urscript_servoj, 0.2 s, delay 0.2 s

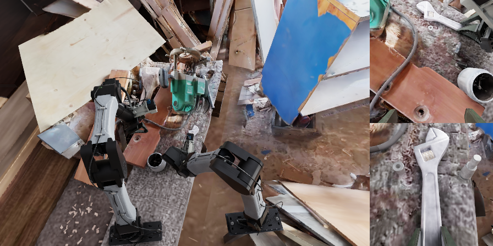R joints 51 112 53 -8 42 57, 324 -7 13, 71 -19 -68, -26 -97 -1, 21. L joints 4 113 107 -82 30 84, 387 174 185, 6 -49 -87, -99 -17 2, 69. Camera -123 37 973, 53 -3 -85, -9 -100 -2
servoj([0.8898, 1.9505, 0.9269, -0.1364, 0.7293, 1.0003]) # right
rq_move(196) # right
servoj([0.0725, 1.9763, 1.8727, -1.4340, 0.5161, 1.4574]) # left
rq_move(64) # left

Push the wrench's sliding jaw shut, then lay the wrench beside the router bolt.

servoj([0.8903, 1.9379, 0.9263, -0.1384, 0.7280, 0.9922]) # right
rq_move(130) # right
rq_move(61) # left
